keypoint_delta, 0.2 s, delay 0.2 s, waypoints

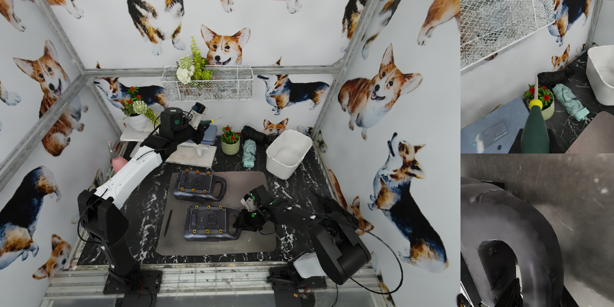R 26 841 312, -66 75 -4, 75 66 2, 32. L -107 545 615, 54 34 77, 77 18 -62, 19. Camera 880, -1 76 65, 100 1 0

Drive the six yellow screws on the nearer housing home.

R499499500526523501478480499 L485544539483468527509477501
